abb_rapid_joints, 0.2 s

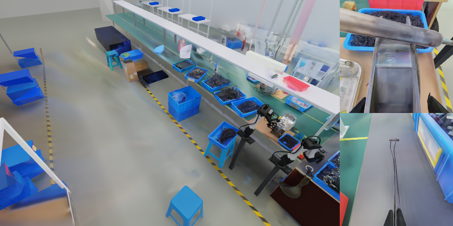R joints -32 106 32 46 -22 -11, 392 -396 42, 89 -11 -43, -12 -99 0, 2. L joints 2 114 73 -53 57 91, 349 100 79, 0 -83 -55, -100 -2 3, 67. Camera -1525 -410 1645, 40 62 -67, 84 -54 0
T_ROB_R: MoveAbsJ [-32.0,106.5,31.7,46.4,-21.8,-11.1], vmax, fine, tool0;
T_ROB_R: g_MoveTo 2.5;
T_ROB_L: MoveAbsJ [1.5,113.5,73.2,-52.7,56.9,91.4], vmax, fine, tool0;
T_ROB_L: g_MoveTo 66.5;

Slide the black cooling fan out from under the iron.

T_ROB_R: MoveAbsJ [-31.9,105.6,32.0,45.8,-21.7,-11.1], vmax, fine, tool0;
T_ROB_R: g_MoveTo 0.0;
T_ROB_L: g_MoveTo 61.7;
